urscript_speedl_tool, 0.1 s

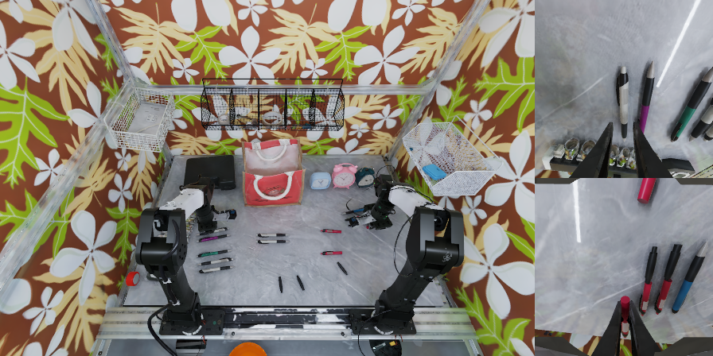R 415 856 434, 2 100 -1, -20 1 98, 10. L -231 866 428, 0 100 -1, 22 -1 -98, 22. Camera 901, 0 78 62, 100 0 0

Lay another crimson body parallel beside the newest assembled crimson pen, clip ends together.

speedl(in_tool([-0.003, -0.004, 0.006, 0.00, 0.00, 0.00]), a=5) # right
rq_move(255) # right
speedl(in_tool([0.000, 0.000, 0.000, 0.00, 0.00, 0.00]), a=5) # left
rq_move(191) # left
